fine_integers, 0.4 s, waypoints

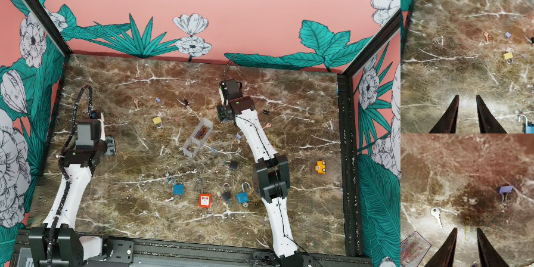R 530 -90 23, 28 10 -96, 34 -94 0, 32. L 354 324 127, 48 3 -88, 15 -99 5, 29. Camera 61 -17 1226, 30 2 -95, 8 -100 0
52967,-9022,2342,-30084,-5194,-4548,3208,35350,32425,12683,30255,2473,7697,2934

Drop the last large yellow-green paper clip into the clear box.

52756,-9186,1154,-30240,-5144,-4141,3242,35259,32417,12787,30207,2480,7663,2970
